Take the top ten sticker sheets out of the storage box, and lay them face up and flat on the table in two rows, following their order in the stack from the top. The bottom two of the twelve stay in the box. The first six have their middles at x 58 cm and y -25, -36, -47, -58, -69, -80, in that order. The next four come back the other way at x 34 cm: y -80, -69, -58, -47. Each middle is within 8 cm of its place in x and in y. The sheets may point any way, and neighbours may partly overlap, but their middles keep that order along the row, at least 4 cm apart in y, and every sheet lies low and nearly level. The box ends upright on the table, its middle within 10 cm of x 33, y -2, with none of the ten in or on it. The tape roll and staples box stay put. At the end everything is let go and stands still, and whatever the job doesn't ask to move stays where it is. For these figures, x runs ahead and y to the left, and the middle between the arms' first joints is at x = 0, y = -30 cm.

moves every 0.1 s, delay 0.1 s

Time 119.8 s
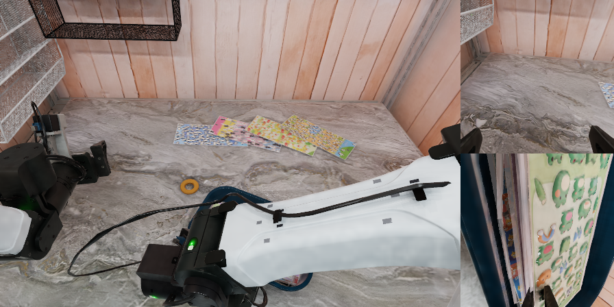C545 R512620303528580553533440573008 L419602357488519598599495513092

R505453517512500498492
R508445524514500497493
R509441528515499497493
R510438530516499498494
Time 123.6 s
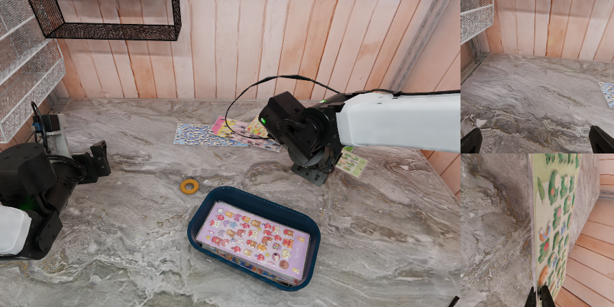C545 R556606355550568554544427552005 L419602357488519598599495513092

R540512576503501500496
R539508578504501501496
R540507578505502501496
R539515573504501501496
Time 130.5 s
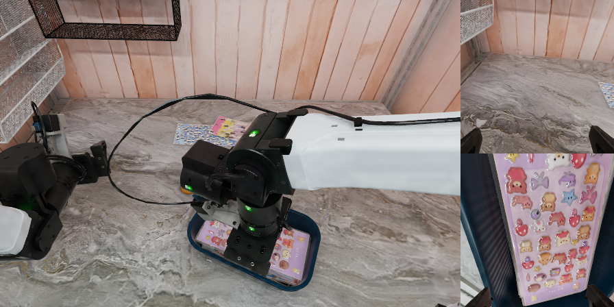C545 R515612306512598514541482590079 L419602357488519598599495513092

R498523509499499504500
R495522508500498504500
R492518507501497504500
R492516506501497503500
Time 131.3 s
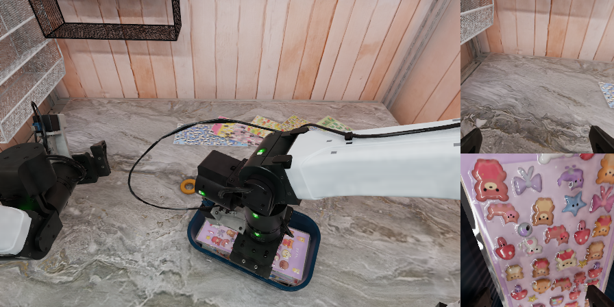C545 R516621308509599513543484589080 L419602357488519598599495513092

R497507502
R498507502
R498507501
R499506501
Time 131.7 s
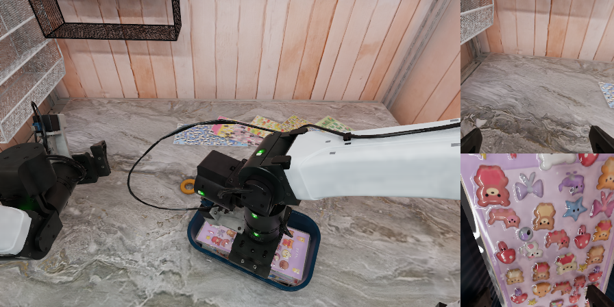C545 R515621308508599513542484590080 L419602357488519598599495513092

R500503500
hold
hold
R500501499501500499500
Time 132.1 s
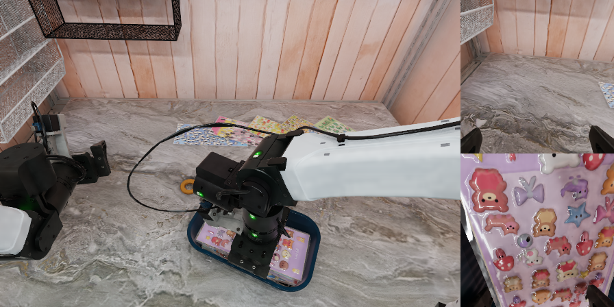C545 R515622309509599513541484590080 L419602357488519598599495513092

R500501499503500498500
R501501500504500497487
R502500502506501497487
R502499504507501497482
R502498506508502497489
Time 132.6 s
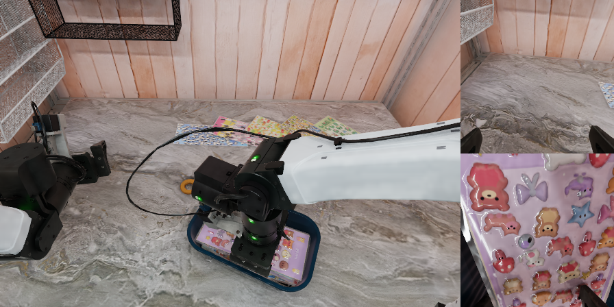C545 R516623309510598515540482590065 L419602357488519598599495513092

R502498505506502498487
R502498504505502498492
R502499504504502499500
R502499503504502499500
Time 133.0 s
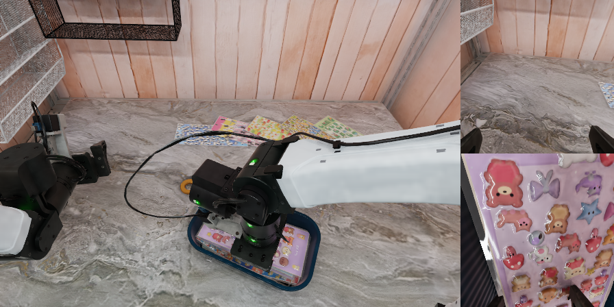C545 R516623309512598519539478590051 L419602357488519598599495513092

R502499503503502499500
R502499503503502499500
R500499501
R499499498
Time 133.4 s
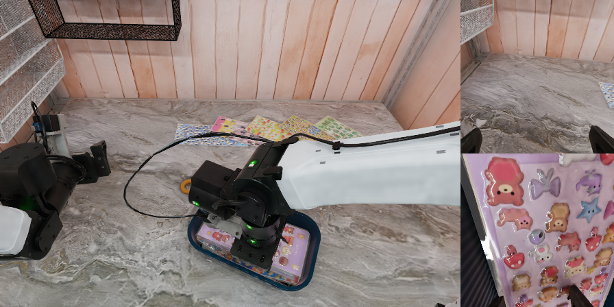C545 R516623310512597520540476589050 L419602357488519598599495513092

R497498493501500499480
R495497489500500500480
R495500489499500500483
R497503490498500500493
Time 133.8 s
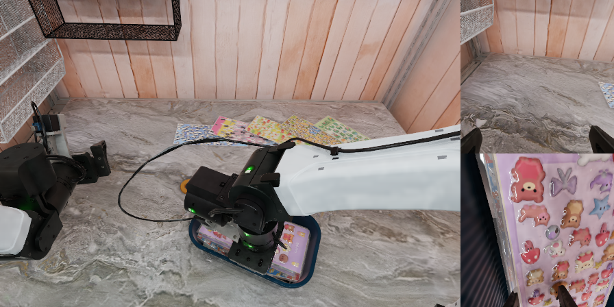C545 R515622308513596523540473588030 L419602357488519598599495513092

R498504492
R499504493497501500500
R499504493496500500500
R499504493496500500500
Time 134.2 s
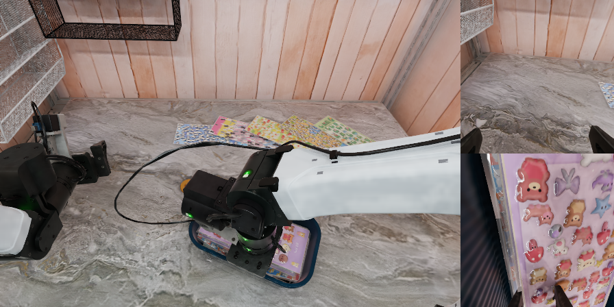C545 R515622308513596525540472587026 L419602357488519598599495513092

R499504493496500500500
R499504493496500500500
R499504493496500500500
R499503494497500500500
R499503495497499500500
R499503495497499500500
R499503495497499500500
R499503495497499500500
R499503495497499500500
R500503495497499500500
R500503495497499500500
R500503495497499500500
R499503495497499500500
R499503494500499499494
R498503493504499497494
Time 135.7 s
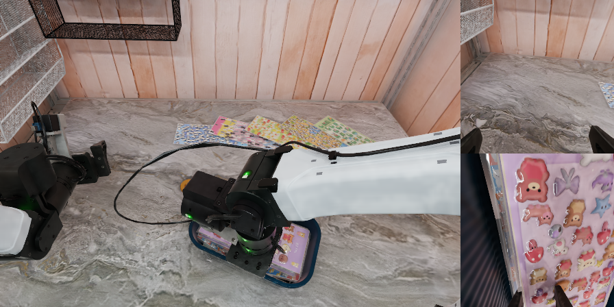C545 R515622308514596525541471587025 L419602357488519598599495513092

R498503492508499495490
R498503492510500494492
R499503494513501493492
R500503495515501492494
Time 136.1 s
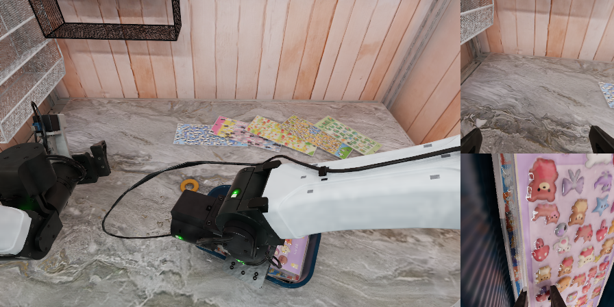C545 R514622306518592535537460584017 L419602357488519598599495513092

R500500496514501493500
R500498497512501494500
R500497497510502496486
R500496497509502496486
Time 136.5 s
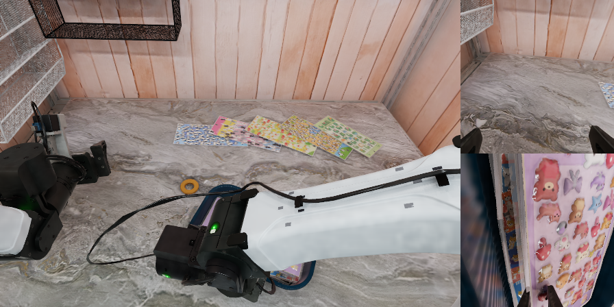C545 R514622306524583550533445576012 L419602357488519598599495513092

R500493497508501496489
R499491497507501496491
R499486498506500498492
R499483500505500499492
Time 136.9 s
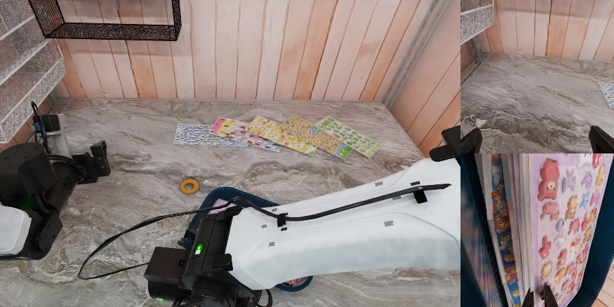C545 R514621304529577556531437571008 L419602357488519598599495513092

R500478502505500500493
R499473504505500500493
R500465507506500500493
R500459510508500500493
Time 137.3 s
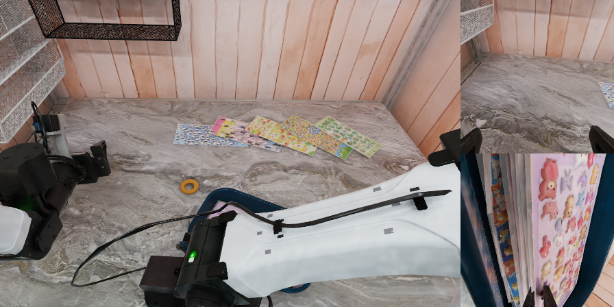C545 R514619303531576557530436570007 L419602357488519598599495513092

R502452515509499500494
R504447518510499501494
R505446520511499501495
R505445521512498501495
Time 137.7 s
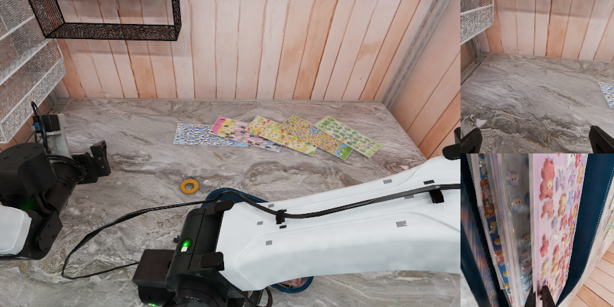C545 R514613303533576557529435570005 L419602357488519598599495513092

R504454521511498501495
R504463518510498501495
R503469516509498502495
R502471515509497502495
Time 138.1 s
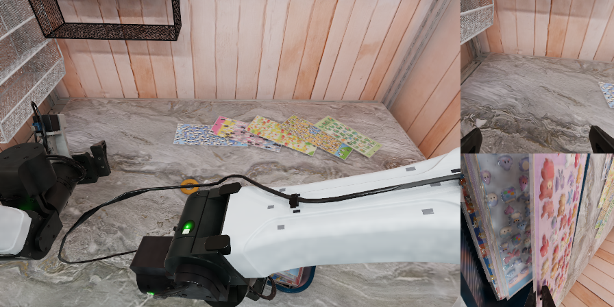C545 R515608305534574558528433569005 L419602357488519598599495513092

R501471515509497503495
R500471515509497503495
R500474514509498503495
R499482511507498502496
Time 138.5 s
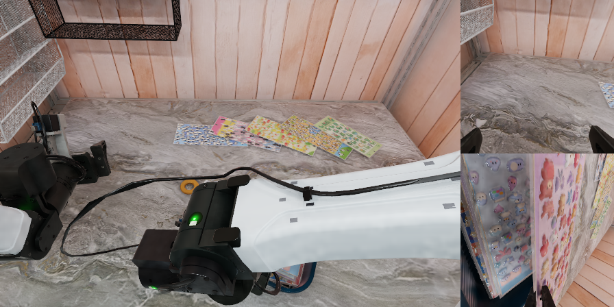C545 R515604306532573560529432567005 L419602357488519598599495513092

R500492507505499500496
R500498503
hold
hold
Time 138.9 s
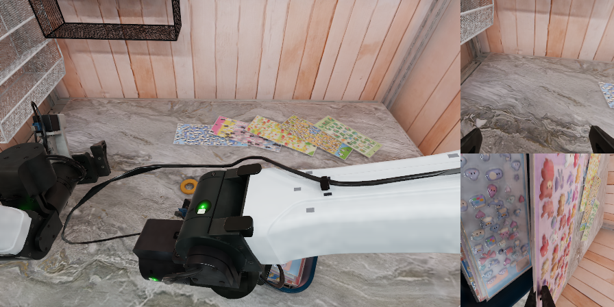C545 R515600308530570565529429564005 L419602357488519598599495513092

R499502499
R499502499
R499502499
R499502499
R499502499
R499502499
R499502499
hold
R507503507500502500496
R514503514500504500496
R527505527500507499496
R537506536500508499496
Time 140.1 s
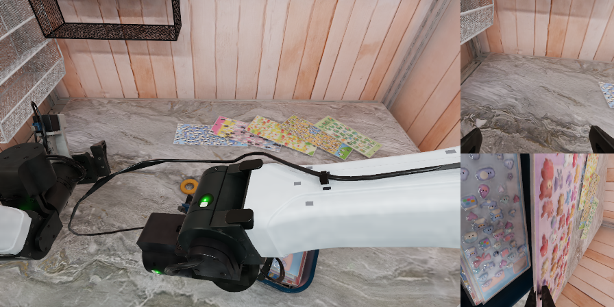C545 R517601311533570564531428563005 L419602357488519598599495513092

R548505548501509500496
R552503555502509500496
R555504561503510500496
R554505563503509500496
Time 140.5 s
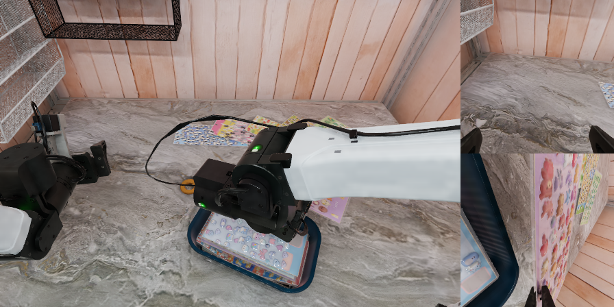C545 R534603326544570556540429558004 L419602357488519598599495513092

R553506564503508499496
R552505565503508499496
R552504567504507499496
R552507568503508498496
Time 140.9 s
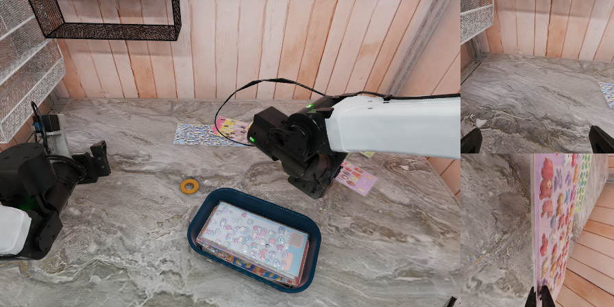C545 R555605346553569548549428549004 L419602357488519598599495513092

R550508571503508498496
R549506573504508499496
R551505572504508499496
R553505571504509499496
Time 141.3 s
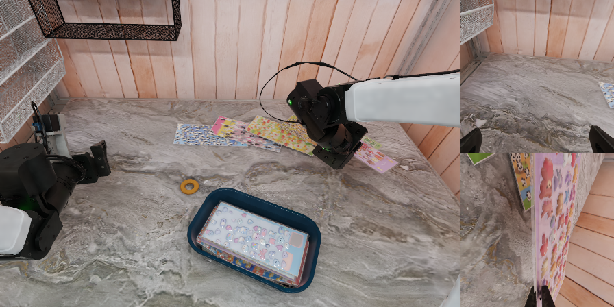C545 R574609366562568539554427541004 L419602357488519598599495513092

R553506571503509499496
R553508569503510499496
R551516563502509499496
R550524555500509499496
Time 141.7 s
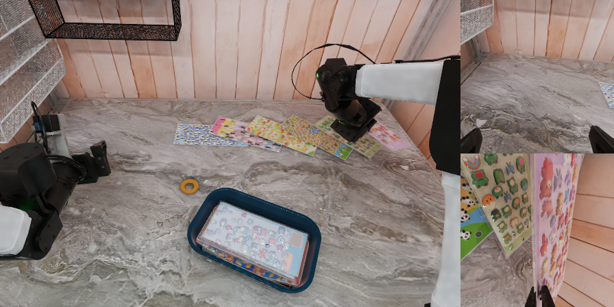C545 R593611389568566533559425529004 L419602357488519598599495513092

R537537535498505499496
R525546521497502499496
R512542508
R505533509
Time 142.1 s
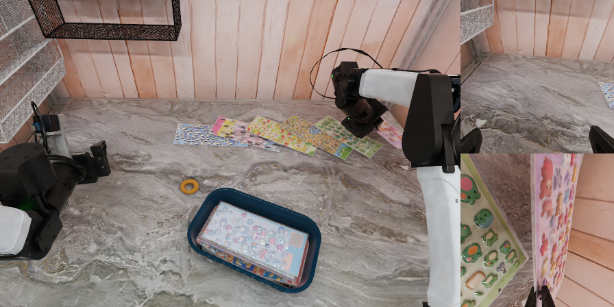C545 R606621399571566525561425525004 L419602357488519598599495513092

R500520509502497500536
R498513507503497500536
R497511505502498501525
R498510504
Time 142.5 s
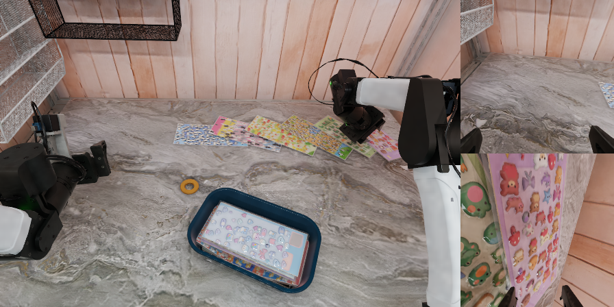C545 R607626401571565526560424525038 L419602357488519598599495513092

R498508504
R498508504
R498508504
R498508503
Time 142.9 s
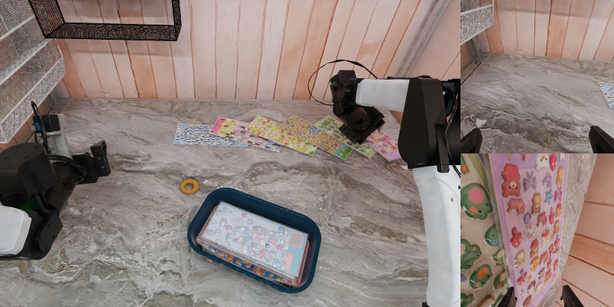C545 R607626401571565526560424524039 L419602357488519598599495513092

R498508501
R498508500
R499505500
R500503500
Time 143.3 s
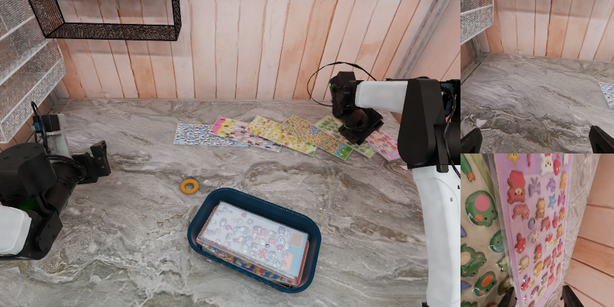C545 R606628402571565527561424525039 L419602357488519598599495513092

hold
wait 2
R492491497
R486483494
R479465491
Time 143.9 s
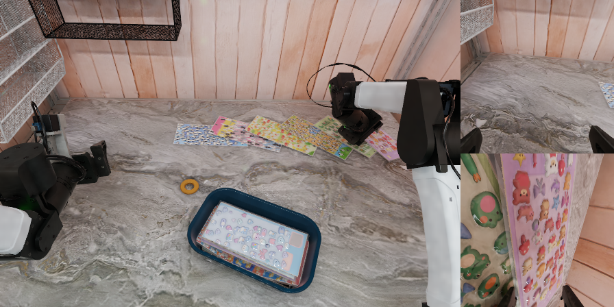C545 R606628402570566527560425525039 L419602357488519598599495513092

R472447489
R463432479500498502500
R459418471501496504500
R453427456500493507508
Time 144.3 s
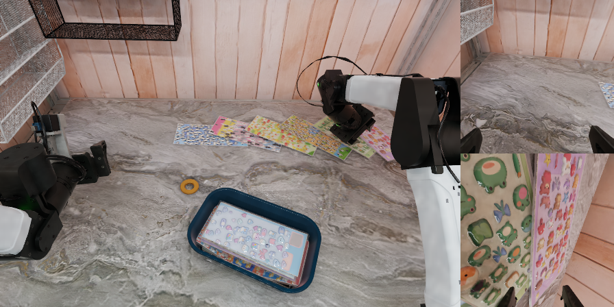C545 R597622398569567526560426532039 L419602357488519598599495513092

R449448442496491509508
R445474432491489510510
R443488432489488511506
R442491433490487512509
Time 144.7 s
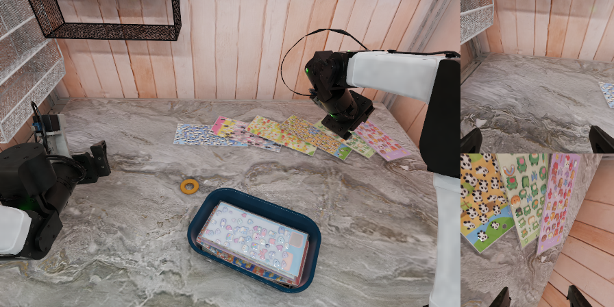C545 R580608382561574530560433543050 L419602357488519598599495513092

R443487434491488513506
R443484435492488514509
R444484435492489514506
R445487432491489514509
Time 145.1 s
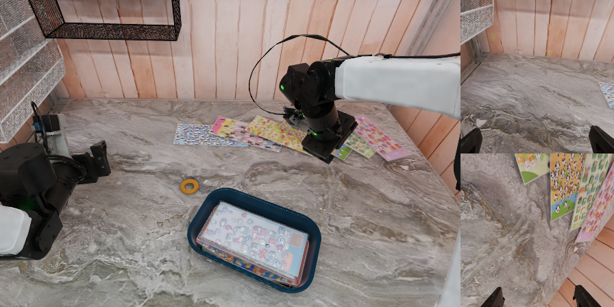C545 R560608362547583530558446561061 L419602357488519598599495513092

R446489430489489513506
R446490429488489513508
R447489429488490513506
R448490428488490512509
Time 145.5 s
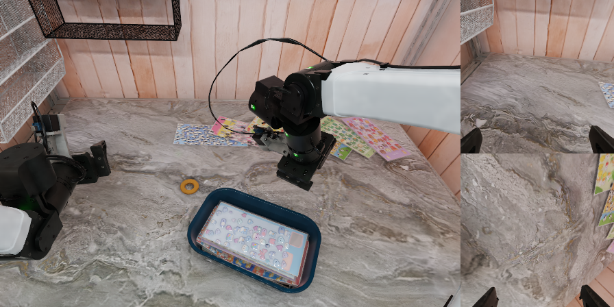C545 R540607342531591527552460575071 L419602357488519598599495513092

R450490428488490512506
R453490430488491511508
R455490433488492511505
R466495445489495509505
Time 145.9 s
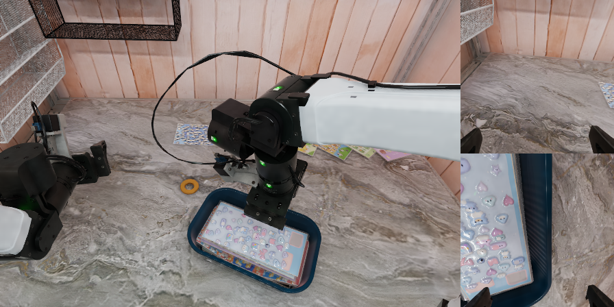C545 R521607321517596521541474587081 L419602357488519598599495513092

R473499458491497508500
R487505476494500506500
R496510489497502504500
R501509495499503502500
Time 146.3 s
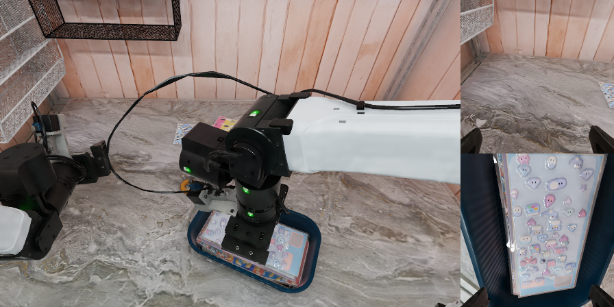C545 R513609308510599513536484592084 L419602357488519598599495513092

R501502498500502502500
R499496499500502503500
R500495499
R502495498
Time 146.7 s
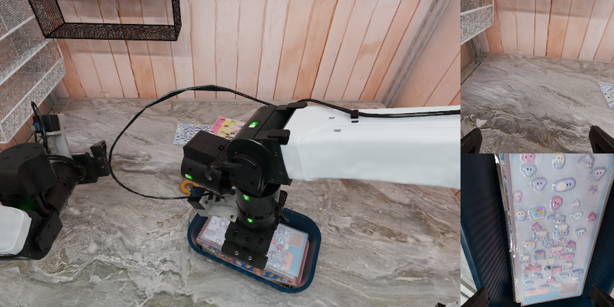C545 R512611308509599513537485592084 L419602357488519598599495513092

R503495498
R503495498
R503495499
R503495499
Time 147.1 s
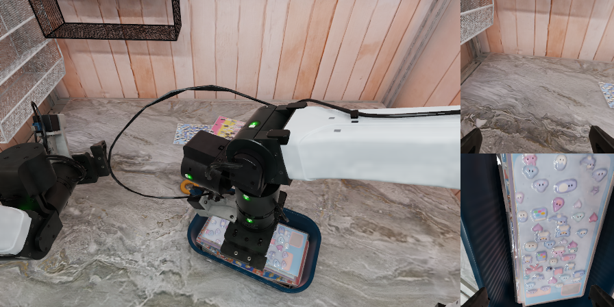C545 R512611308508599512538486592084 L419602357488519598599495513092

R503496499
R503497499
R502499499
hold
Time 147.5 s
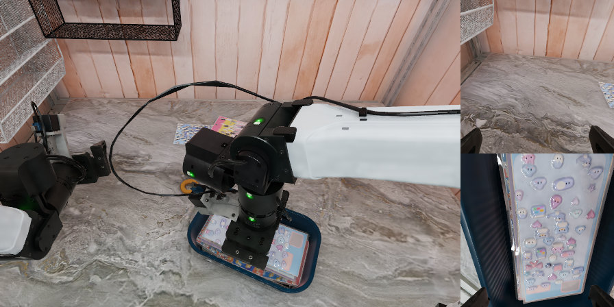C545 R513610307507599512538486591084 L419602357488519598599495513092

hold
hold
hold
R501507500501501499485
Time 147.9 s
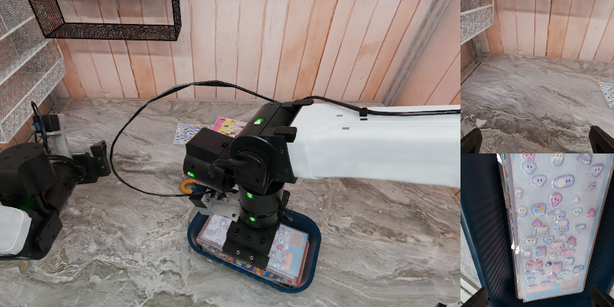C545 R513610307508599512538486591084 L419602357488519598599495513092

R502513500502501499485
R502522501503502499492
R499526503504502500500
R495525506505501501500
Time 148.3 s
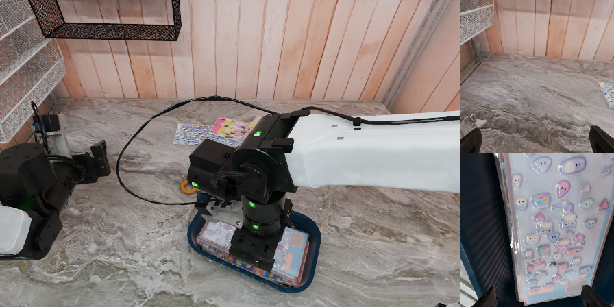C545 R516615306511599511540486591071 L419602357488519598599495513092

R493524507505501501500
R492521508504500501500
R493520507504500501500
R494515506503500500500
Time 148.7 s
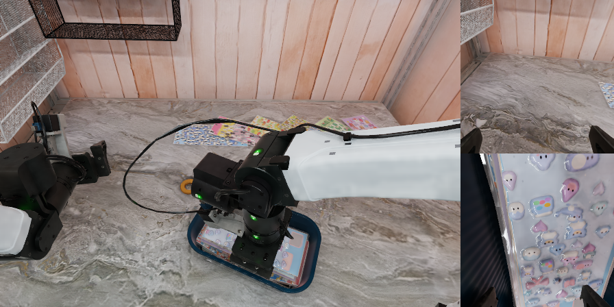C545 R516620306510599512541484590071 L419602357488519598599495513092

R494510505
R494507505
R495507505
R496507504
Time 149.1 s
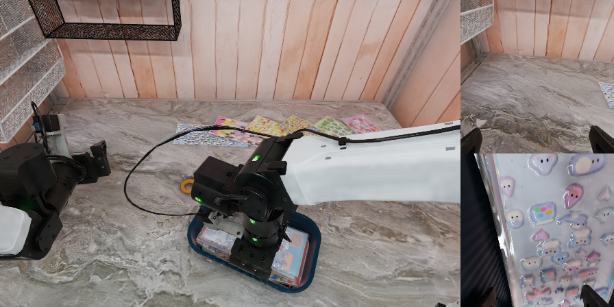C545 R516622307510599513542484589071 L419602357488519598599495513092

R496506504
R496505503
R497502502
R497500501
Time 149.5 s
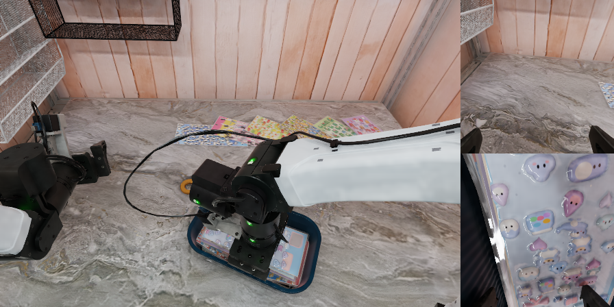C545 R515623308511598514542482589071 L419602357488519598599495513092

R497499500
R497499500
R498499500
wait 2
R498499500
hold
R500499501501500500500
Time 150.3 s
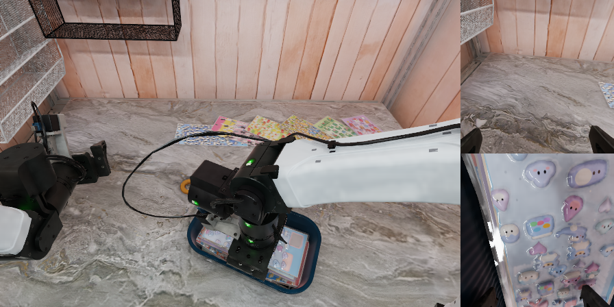C545 R515624308511598515541482589071 L419602357488519598599495513092

R501500502502500499500
R502500504503500499491
R503500506504500498491
R504500508505500498489
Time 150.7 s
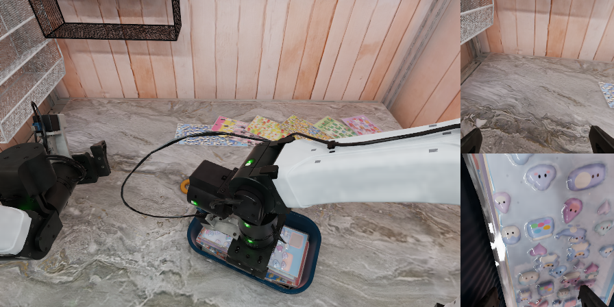C545 R514623308511598516541481589065 L419602357488519598599495513092

R506500509506500497493
R505500507505500497491
R505501506504500497494
R505501504503500498500
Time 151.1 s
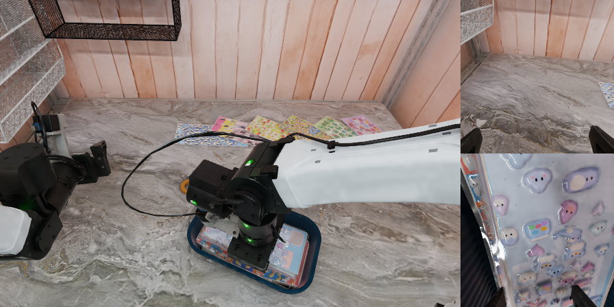C545 R515623310512597519541478589053 L419602357488519598599495513092

R505501504
R505501504
R505501503
R504501501
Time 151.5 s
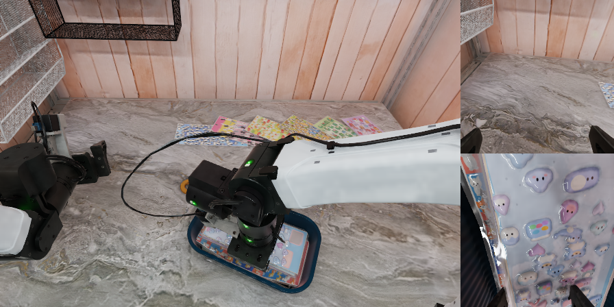C545 R515623310512597520540477588051 L419602357488519598599495513092

R503502497
R500501492500500499480
R498500488500500499480
R499502488499500499484
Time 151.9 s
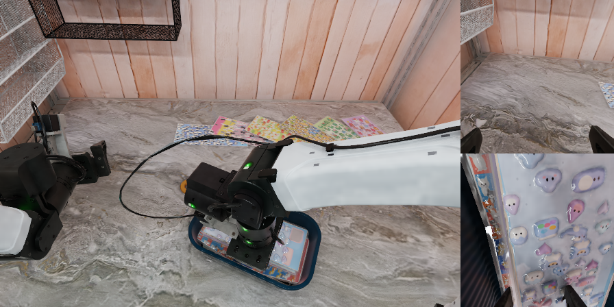C545 R514623310512597522540475588037 L419602357488519598599495513092

R501505490499501499494
R503505493
R503505493497501499500
R503505493497501499500
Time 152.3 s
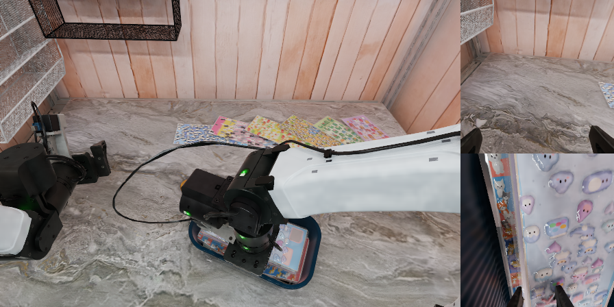C545 R513623309512596524540473588027 L419602357488519598599495513092

R503505493497501499500
R503505493497500499500
R503505493497500499500
R503505493497500499500
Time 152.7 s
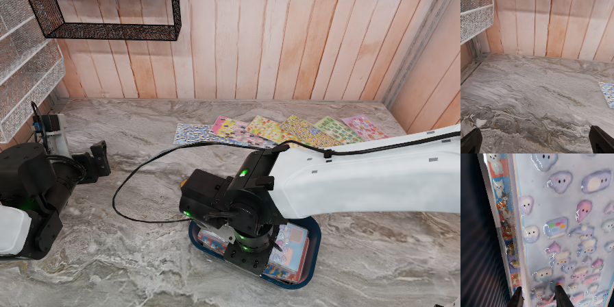C545 R513623309512596524540473587027 L419602357488519598599495513092

R503505493497500499500
R504504494497500499500
R504504494497500499500
R504504494496500499500
R503504494496500499500
R503504494496500499500
R503504494496500499500
R503504494496500499500
R503504494497500499500
R503504495497500499500
R503504495497500499500
R503504494500500497494
R502504492503500496494
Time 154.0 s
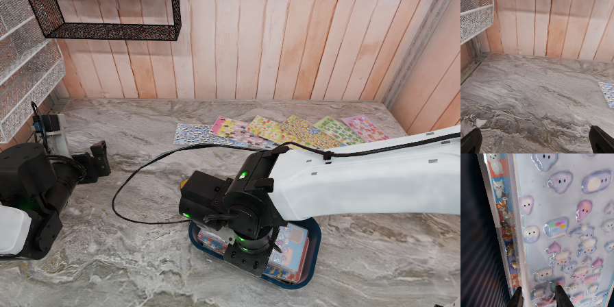C545 R513623309513596525540472587026 L419602357488519598599495513092

R502504491507500494492
R501504491509500493494
R501504493512500491492
R502504495514501491494
